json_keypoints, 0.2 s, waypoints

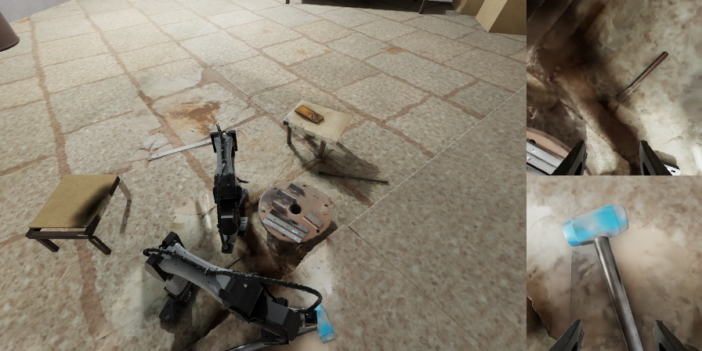R 405 -236 232, 43 15 -89, 32 -95 -1, 61. L 147 -14 169, 18 -13 -97, -96 -25 -15, 47. Camera 404 -410 1038, -24 62 -74, 93 36 0
{"right": {"points": [353.3, -254.5, 338.7, 391.9, -198.0, 232.2, 418.1, -274.2, 231.7]}, "left": {"points": [125.2, 1.8, 285.6, 115.1, -22.0, 163.7, 179.4, -5.3, 173.6]}}

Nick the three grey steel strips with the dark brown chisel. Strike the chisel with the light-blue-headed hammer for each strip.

{"right": {"points": [373.0, -249.3, 331.3, 408.4, -187.9, 226.5, 442.1, -260.7, 226.0]}, "left": {"points": [120.1, -22.6, 259.6, 100.9, -33.8, 137.1, 166.5, -34.2, 144.7]}}
